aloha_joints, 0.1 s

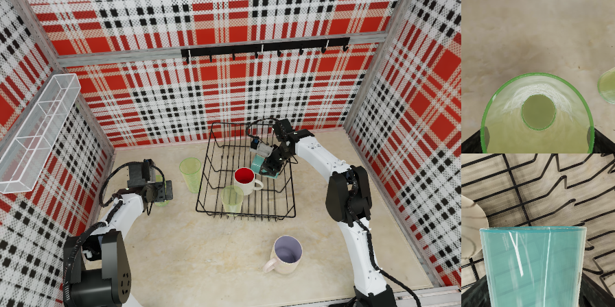R joints 14 139 125 -54 -21 -41, 524 -108 71, 25 43 -87, 87 -50 0, 72. L joints 2 98 65 -19 0 0, 441 318 95, 60 2 -80, 2 -100 0, 94. Camera -71 69 856, 65 -4 -75, -10 -99 -3
[0.027, 1.716, 1.126, -0.336, 0.001, -0.001, 1.00, 0.251, 2.427, 2.187, -0.950, -0.364, -0.722, 0.77]

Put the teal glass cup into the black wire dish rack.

[0.028, 1.800, 1.222, -0.285, 0.003, -0.002, 0.97, 0.261, 2.440, 2.157, -0.905, -0.388, -0.732, 0.60]
